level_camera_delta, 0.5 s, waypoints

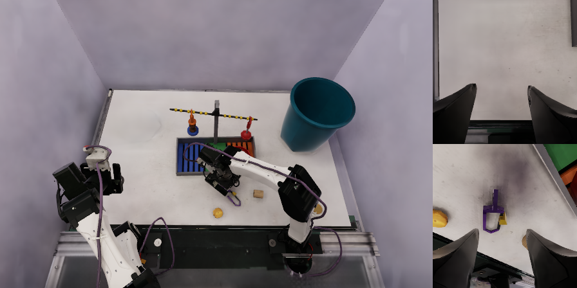R 76 925 324, 0 100 8, 62 -6 78, 58. L -346 786 302, 1 65 76, 100 -1 0, 63. Camera 987, 2 87 49, 100 -2 0

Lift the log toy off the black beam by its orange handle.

R421365589572516546501 L500500500500500500501
